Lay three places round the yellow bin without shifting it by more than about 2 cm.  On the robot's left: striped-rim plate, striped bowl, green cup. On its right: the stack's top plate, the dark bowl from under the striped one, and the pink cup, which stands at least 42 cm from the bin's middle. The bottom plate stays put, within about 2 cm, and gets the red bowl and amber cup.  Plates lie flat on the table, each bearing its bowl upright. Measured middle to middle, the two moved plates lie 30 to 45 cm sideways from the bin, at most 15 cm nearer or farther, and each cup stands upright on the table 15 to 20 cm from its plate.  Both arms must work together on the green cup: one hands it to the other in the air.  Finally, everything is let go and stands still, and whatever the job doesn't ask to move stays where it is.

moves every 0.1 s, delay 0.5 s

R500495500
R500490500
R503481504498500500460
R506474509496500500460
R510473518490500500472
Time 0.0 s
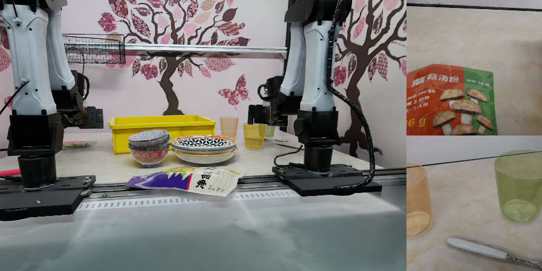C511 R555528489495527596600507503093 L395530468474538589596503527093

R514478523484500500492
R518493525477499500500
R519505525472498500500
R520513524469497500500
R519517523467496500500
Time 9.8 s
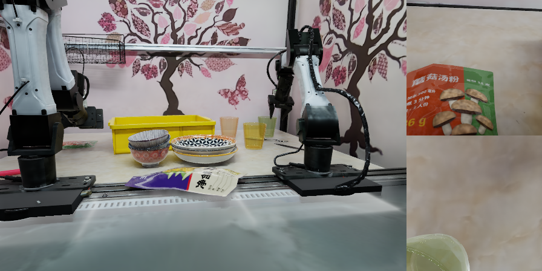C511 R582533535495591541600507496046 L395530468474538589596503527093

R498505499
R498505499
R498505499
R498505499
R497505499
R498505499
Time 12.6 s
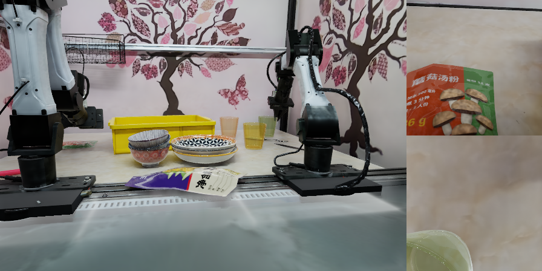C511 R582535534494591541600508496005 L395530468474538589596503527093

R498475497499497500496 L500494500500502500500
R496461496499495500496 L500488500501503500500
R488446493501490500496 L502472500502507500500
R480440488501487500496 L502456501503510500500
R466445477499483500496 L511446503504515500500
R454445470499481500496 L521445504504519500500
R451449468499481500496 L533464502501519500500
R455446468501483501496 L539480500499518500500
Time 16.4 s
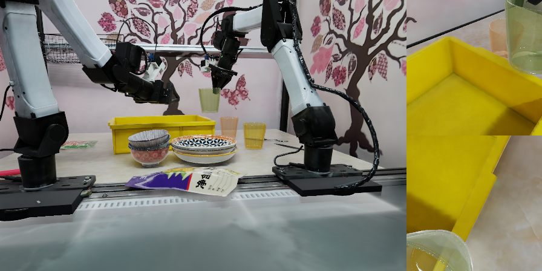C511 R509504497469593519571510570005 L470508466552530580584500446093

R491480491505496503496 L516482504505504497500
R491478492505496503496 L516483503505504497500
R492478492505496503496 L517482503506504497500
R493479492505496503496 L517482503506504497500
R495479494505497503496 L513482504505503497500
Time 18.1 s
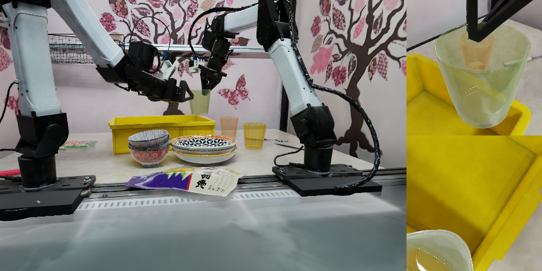C511 R500505492466592518564509577005 L481506466559527576579500439093

R499503500 L506483504505501497500
R499503500 L506483504505501497500
R499503500 L507483504505501497500
R499503500 L507483504505501497500
R499503501 L507483504505501497500
R499503501 L507483504505502497500
R500503501 L507483504505502497500
R500502501 L506485503505501498500
R500502501 L505488502504501498500
R500503501 L504490502503501498500
R500502501 L504490502503501498500
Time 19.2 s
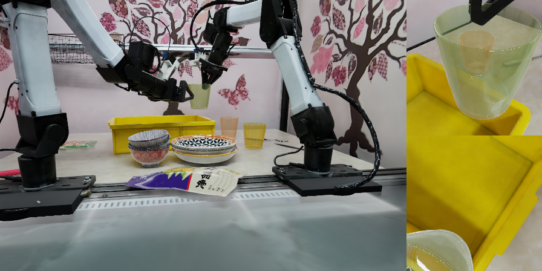C511 R500500491464591521563508577005 L482506466559527576579500438093

R500502501 L504490502503501498500
R500503501 L508490506503501498500
R500502501 L511490510503501498500
R500502501 L518491517503501498500
R500503501 L523491522503501498500
R500502501 L526492525503501498500
R500502501 L524493525503500498500
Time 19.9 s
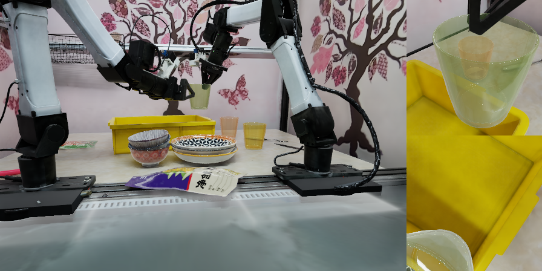C511 R500500490463591521563508577005 L482505467560525576579500438093

R500503501 L519493521503500498500
R500503501 L515493518503499498500
R500503501 L513492516503499498500
R500502501 L511492514503499498500
R500502501 L510493512503499498500
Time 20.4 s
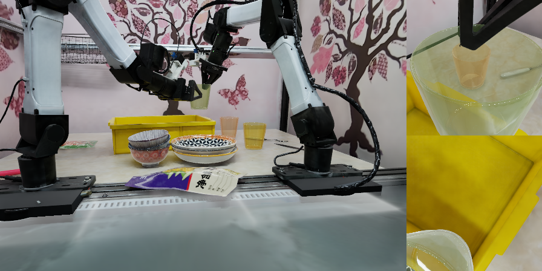C511 R500500490463591521563508577005 L489506474561526575577500437093

R500502501 L507493509503499498500
R499502501 L507493509503499498500
R499502501 L507492509503499498500
R499503501 L508491511503499498500
R500503501 L508491510503499498500
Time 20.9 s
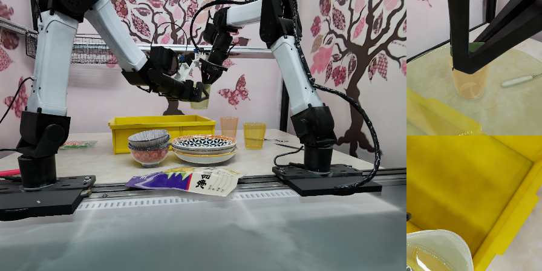C511 R500500490463591520563508577005 L495507480561525575577501436093

R500503501 L506492507503499498500
R500503501 L504493505502499498500
R499503501 L503492504502500498460
R499503501 L503492504502500498460
R500503501 L503492503502500498460
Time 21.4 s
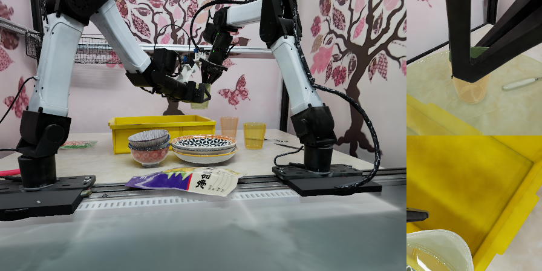C511 R500500490463591521563508577005 L497507482561525575577501437093

R500503501 L503492503502500498460
R499503501 L503492503502500498460
R499503501 L503492503502500498490
R500503501 L503492503502500498490
R499503501 L503492503
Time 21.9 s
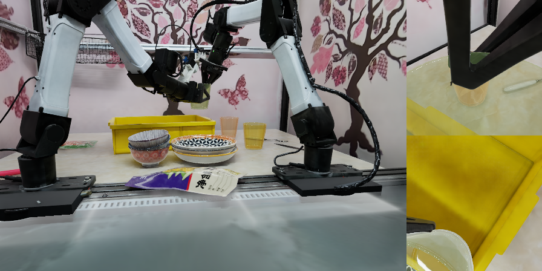C511 R500500490463591521563508577005 L497507483561525575578501437075

R499503501 L502492503
R499503501 L502492503
R498504500 L501493502
R498504500 L501493502
R498504500 L501493501
R498504500 L501493501
R498504500 L501493501
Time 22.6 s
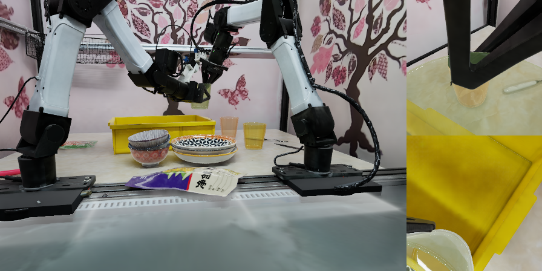C511 R500499491464591521563508577005 L498507483561525575577501437075

R498504500 L501493501
R498504500 L501493501
R498504500 L501493501
R498505500 L501494501
R498505499 L501494501
R498505499 L501494501
R498505499 L501494501
R498505499 L501494501
R498505499 L501494501
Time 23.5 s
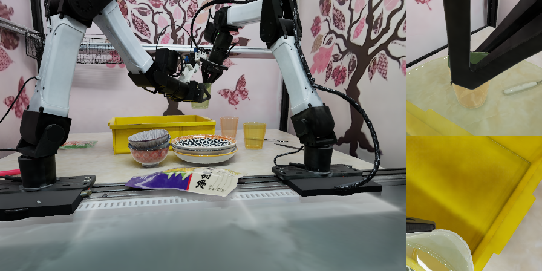C511 R500499491464591521563507577005 L498507483561525575577501437075

R498505499 L501494501
R498505499 L501494501
R498504499 L501494501
R498504499 L501494501
R498504499499499500530 L501494501
R498503499499499500530 L501493501
R499503500499500500521 L500496500
R504501502 L497508497
R507499504 L496514496498500504490
R507499504 L496515496497500504490
R507499504 L496515496497500504490
R508499504 L496515496497500505490
R508496504 L495515496497500505490
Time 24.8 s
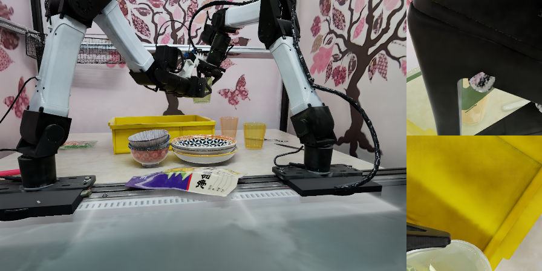C511 R498500490462591518561509579033 L499502485562519576578500437075

R509492503 L495515496497500505490
R511484504502502499500 L495515496497500505490
R514475504502503499500 L495515496497500505490
R521466510506504499500 L495516496497500505490
R528464515508506499500 L496516496497500505490
R538474524509509498500 L490515496497498505490
R543484532509512496500 L485515496497497504490
R537491528507510495500 L484515496497497505490
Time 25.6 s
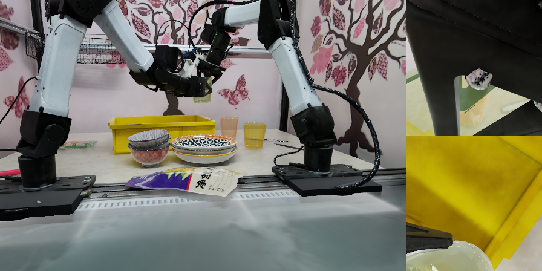C511 R498499490462591518561510579033 L499502485562518576578499437075

R534500530506511493500 L473512495497495504490
R539508538507514491500 L461509495497492504490
R544511542508515490500 L457508495497492504490
R552519549509519486500 L448504498498489503490
R557516551511520484500 L454501501499489503490
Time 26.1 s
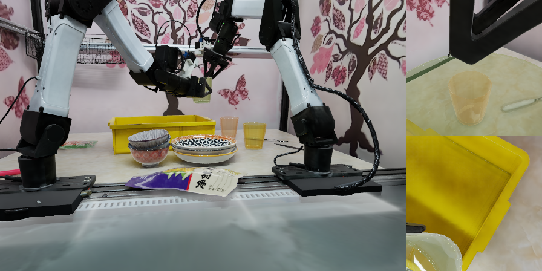C511 R504490495461588526565507575034 L499502485562519576578499437075

R560514552512520482500 L459500503499489503490
R565509554514520481500 L464498505500489502490
R566507553515520481500 L466496505500490502490
R567504552515520481500 L467495505501490502490
R567504551515520481500 L467495505501490502490
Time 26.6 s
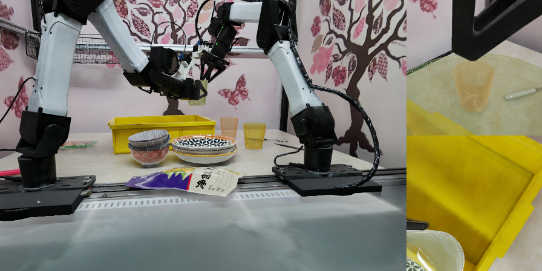C511 R500493493455588517562517576035 L494505482561521576578499437075

R567504550515520481500 L468495505501490502490
R567504550515520481500 L468496504500490502490
R567504550514520481500 L469496504500490502490
R568504549514520480500 L469496504500490502490
R568504549514520480500 L469496504500490502490
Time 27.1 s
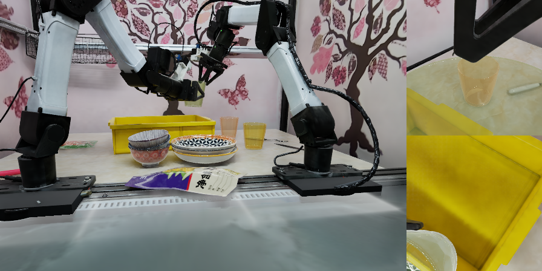C511 R498495494455588516562518576035 L492505482561522576578500438075

R568504549514520480500 L469496504500490502490
R568504549514520480500 L469496504500490502490
R500500500500500500500 L500500500500500500490
hold
R503500502 L498499501
R507501505 L498499501
R507501505 L498499501
R507501505 L498499501
R506501505 L498499501
R506501505 L498499501
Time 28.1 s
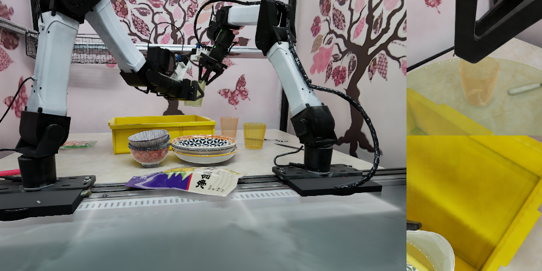C511 R498495494455588516562518576035 L492505482560522577579499438075

R505501504 L498499501
R505501504 L498499501
R505501504 L498499501
R505501503 L498499501
R505501504 L498499501
R505501504 L498499501
R505497503502501499500 L498499501
R505494503503501500500
R505485504506501501500
R505477504509501502500
R514469507512501503500
R522463511515502504500
R534468517515504502500
R543477524514506499500 L499502499
R532484518511504498500 L500502498
R526499516508505495500 L496502498500499500490
R523509515506506492500 L491502498500498500490
R524512516505507491500 L489501498
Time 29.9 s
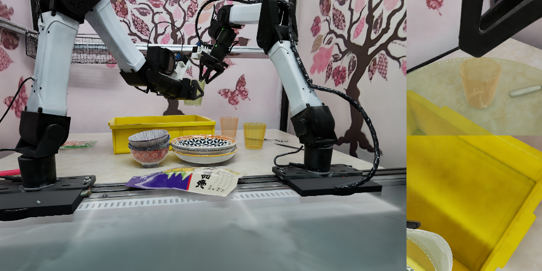C511 R500492495453586520562516577035 L492505483560522577579499439075

R524514519505510490500 L479502497499496501490
R524519523504512489500 L471502495499494501490
R524528523501513487500 L467503494499493501490
R523532523500514487500 L461504495499491501490
R523534522499515487500 L458505495499491501490
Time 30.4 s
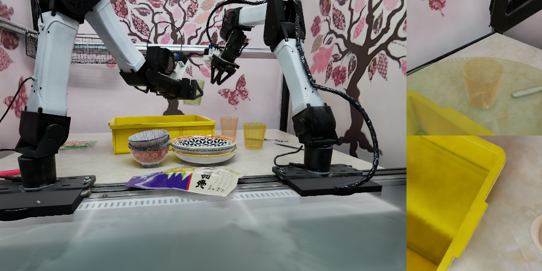C511 R511496502459587527569510572035 L491504483559521578580500439075

R523532521500515488500 L454505495498490501490
R519519516501511491500 L468505495499493501490
R517515514501510492500 L469504495499493501490
R516512513501509493500 L467508494498493501490
R516513514501509493500 L458509494497491501490
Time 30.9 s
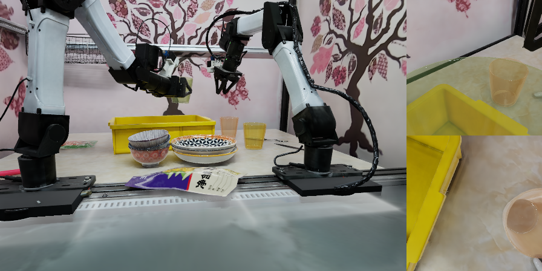C511 R517506508475592530577500564035 L479502484552520583585500447075

R513507513502508495500 L467508495498493501490
R510498511504506497500 L469508495498493501490
R508491509505504498500 L468511494497493501490
R507488508505503499500 L458511494496491501490
R507489507504503499500 L468510494497494501490
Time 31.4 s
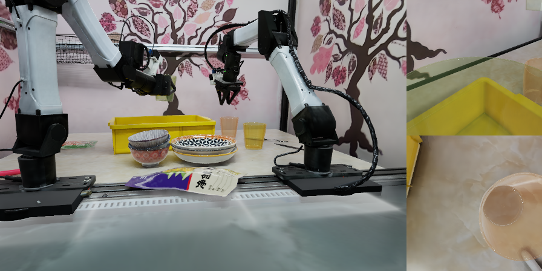C511 R522517512488595529582494556035 L463500484542519589591500458075

R507489506504503499500 L470510493496494501490
R506489506504503499500 L469514493495494501490
R506489506504503499500 L461516493495492501490
R506489506504502499500 L471517493494495501490
R506489506504502499500 L473519493494495501490
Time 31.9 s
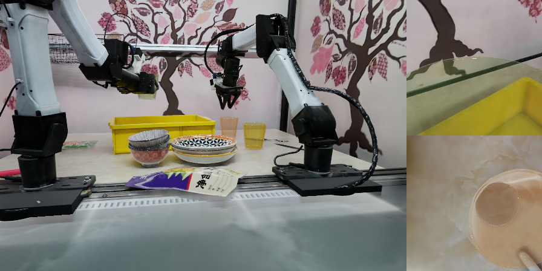C511 R523520514491596528584492554035 L447498484530517594595500470075

R506489506504502499500 L471520493494495501490
R506489506504502499500 L462521493494493501490
R506489506504502499500 L458524493494492501490
R506489506504502500500 L461525493495492501490
R505489505503502500500 L463527493496493501490
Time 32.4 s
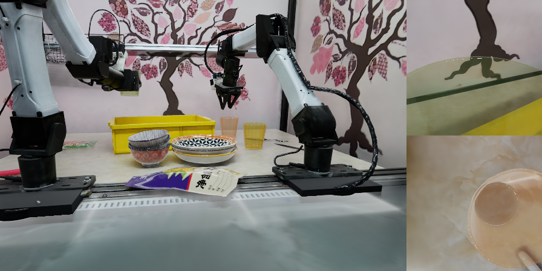C511 R523520514491596528584492553035 L432496484518516597598500482075

R504490504503502500500 L464528495497493500490
R502491503 L464531497497493500490
R502494501 L465535498496493500490
R502494501 L479531497496496500490
R502494501 L478529497497496500490
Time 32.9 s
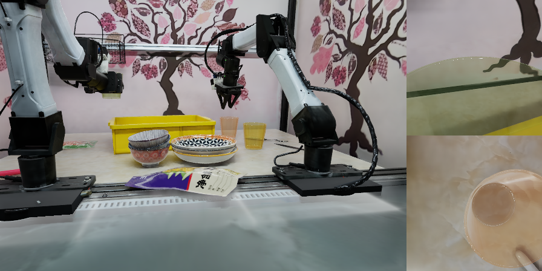C511 R523520514492595529585491553035 L415499484503518598600501496075

R502494501 L475529498498495500490
R502494501 L466533498497493500490
R502494501 L476531497496495500490
R501495501 L477529497497496500490
R501495500 L475527497498495500490
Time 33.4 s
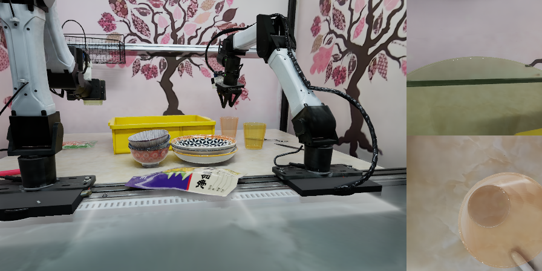C511 R524519515492595530585490552035 L399504483491518598600501509075

R501496500 L466532497498493499490
R501496500 L476529497497495499490
R501496499 L476525499498495499490
R501496499 L473521500499494500490
R501497499 L464523501500492500490
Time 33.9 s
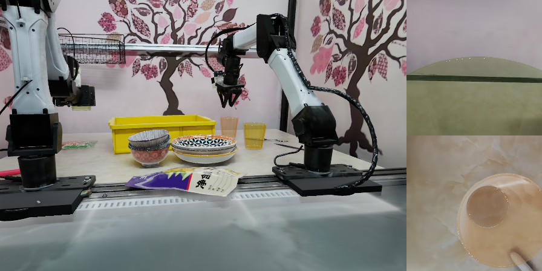C511 R524519515493595531585490551035 L386510483481517597598501519075

R501497499 L472520501499494500490
R501497499 L473520501500494500490
R501497499 L472520502500493500490
R501496499 L464524502500491500490
R501497499 L465532500499490499490
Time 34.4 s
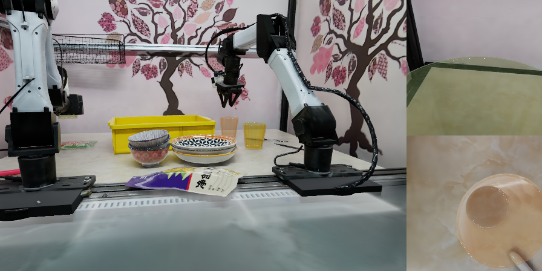C511 R524519515493595531585490551035 L373518482471519594596501529075

R501497499 L470533499499491499490
R501497499 L477532500500492499490
R501497499 L487523500500495499490
R501497499 L493520500500496499490
R500497499 L496519500500497499490
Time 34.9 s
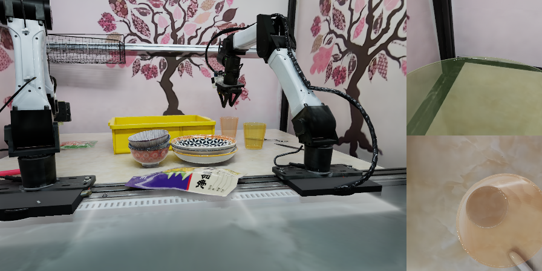C511 R524519515493595531585490551035 L359524483461518590592502540075

R500497499 L497523500
R500497499 L498526499499498498490
R500497499 L499525498
R500497499 L500521499
R500497499 L500519499
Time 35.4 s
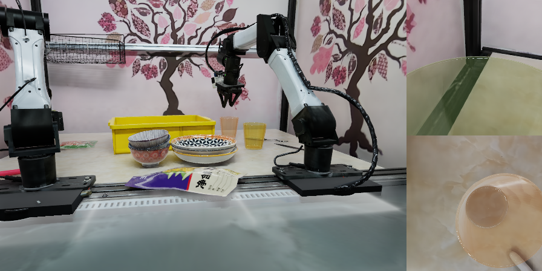C511 R524519515493595531585490551035 L352532483453518586588502548075

R500497499 L501520499
R500497499 L501521499
R500497499 L501519498
R500497499 L502516498
R500497499 L502514498
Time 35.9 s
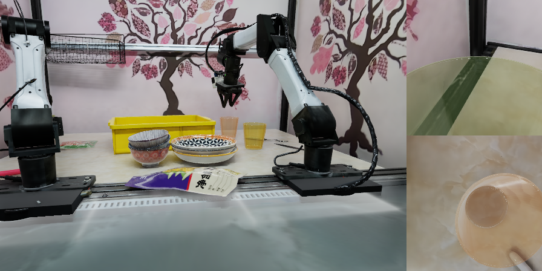C511 R524519515493595531585490551035 L350536483451518586587502549075

R500497499 L502514498
R500497499 L502515498498499498490
R500498499 L502515498498499498490
L502516498498499497490
L503516498498500497490
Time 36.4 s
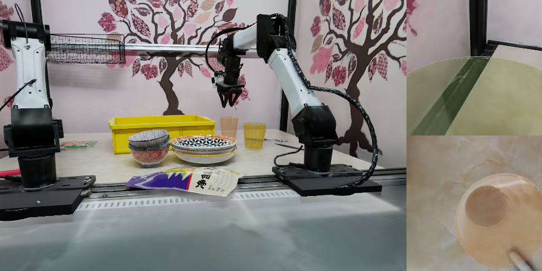C511 R524519515493595531585490551035 L350538483451517586587502549075

L504517498498500497490
R500502499 L504517498497500497490
L504517498497500497490
L504517498497501497490
L504517498497501497490
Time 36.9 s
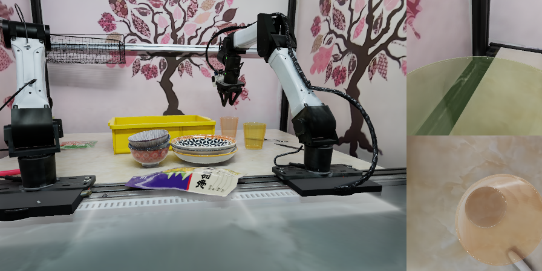C511 R524517515492594532585490551035 L350538483450516585586502550075

L504517498497501497490
L504517498497501497490
L504517498497501497490
L504515499497501498490
L504511499
L503505500
L503503500
L503503500
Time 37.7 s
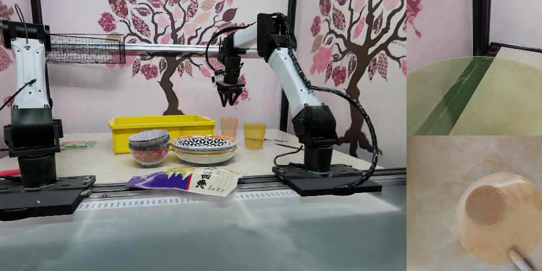C511 R524518515493595532585490551035 L350539483450516585586502551075

L503503500
L503503500
L503503500
L503503500
L502502500
L502501499
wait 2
L501501499500500500518
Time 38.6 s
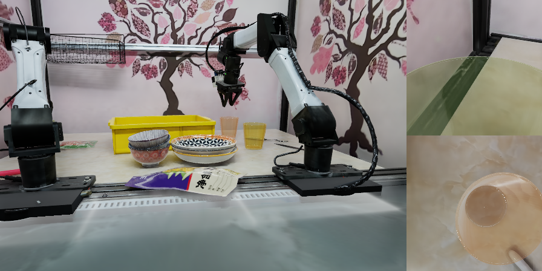C511 R524518515493595532585490551035 L350541483450519585586502551075

L501501499500500500518
L501501499500500500516
L501503499
L501504498
L501505498
L501505498
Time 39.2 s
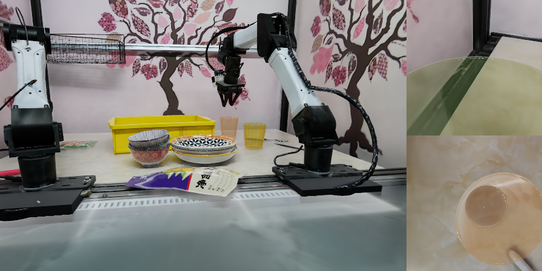C511 R524518515493595532585490551035 L350541483450518585586502551084

L501505498
L503503495
L504502492
L508498484
L510490480
L515478474500500500500
L517463473501501501500
L513463481503501502500
R498504504500500500512 L515468482499502500460
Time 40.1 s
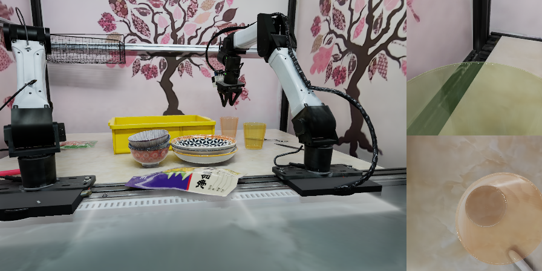C511 R524518515493595532585490551035 L351542481450519585586502551092

R497507507500500500512 L519477479493503497460
R496509509500500500507 L522483476490504496461
R494514513 L524480477488505495481
R492521518 L527486476484506494490
R492528519 L530494474481506492500
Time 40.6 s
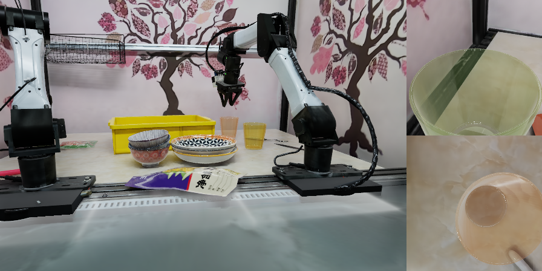C511 R524518515493595532585490551037 L357536471451520585587501550083

R493532518 L534496472478507491500
R494532516 L537502471476508490500
R494528515 L537504470474508489500
R495525513 L536498471475508489500
R496524510 L536494470476508490500
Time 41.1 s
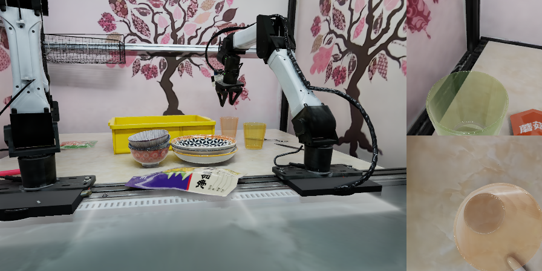C511 R523518518492594533586489551046 L363521464454524585588502547034

R497525508 L536493468476508490500
R498528505 L535496468477507491500
R498528503 L532498469479506491500
R498525503 L529500471481506492500
R498524503 L524500474483505494500
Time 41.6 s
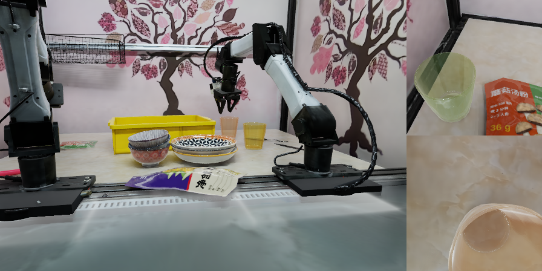C511 R522525521492594533586490550046 L374512456463542583592503539034

R499523502 L519500479487504496500
R499521502 L517498482489503497500
R499520502 L514497483491503497500
R499519502 L512493484493503498500
R499520501497499499500 L511491485494502498500
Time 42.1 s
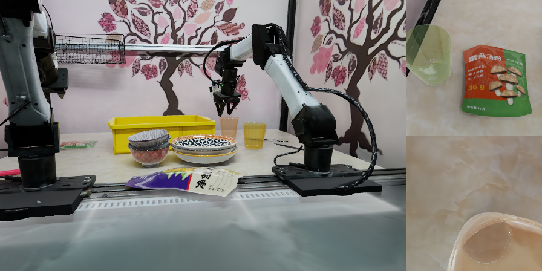C511 R522529523492594534586489550046 L384506449473559576595502532034

R499521500497499499500 L511491486495502499500
R499522500497499499500 L512491487495503499500
R500522500497500499500 L511492488495502499500
R499518500497500499500 L508493489496502499500
R499516501 L507495490497501499500
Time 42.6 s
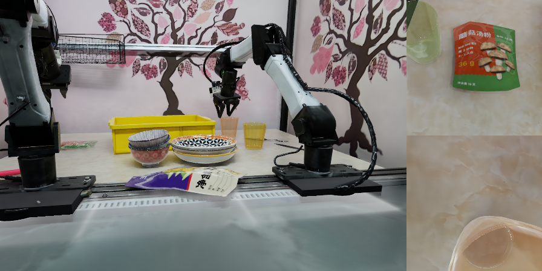C511 R522530523492594534586489550046 L388506445478567571596501529034

R499516501 L505496491497501500500
R499516501 L505496491
R499515501 L504495492
R499516501 L504495493
R499516501 L504494493
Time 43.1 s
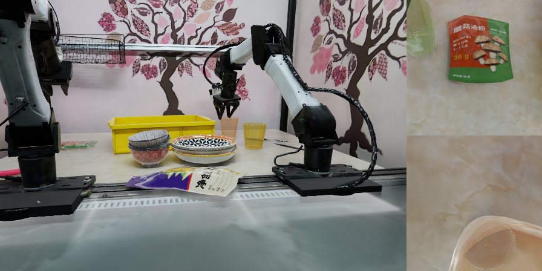C511 R522532523492594534586489550046 L390504443480570569596501527034

R499516501 L504494493
R499516501 L504494493
R499516501 L504494493
R499516501 L504494493
R499515501 L504495494
R499511501 L503498496
R499503501 L502500497
R499497502 L501500497
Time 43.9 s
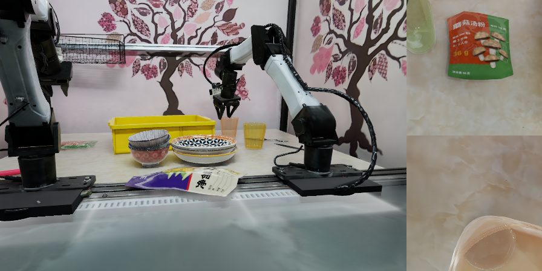C511 R522532523492594534586489550046 L390504443480571568596500527034

R499495502 L501500498
R499495502 L501500498
R499495502 L501499498
R499495502 L501499498
R499495502 L501500498
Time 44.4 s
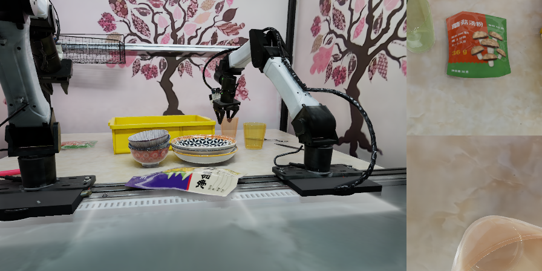C511 R522537522493595530586490551046 L391503442481571568596501527034

R499497501 L501499498
R499498500 L501500498
L501500498
L501500498
L501499498
R498499499 L501500498
R496499498
